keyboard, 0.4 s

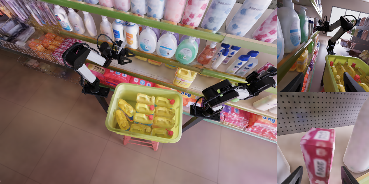R 775 687 486, 66 10 74, 75 0 -66, 65. L -42 692 624, 95 -9 -30, -31 -19 -93, 68. Camera 1077, 0 89 46, 100 0 0

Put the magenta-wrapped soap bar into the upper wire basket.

R> d11 f5 w15 j1
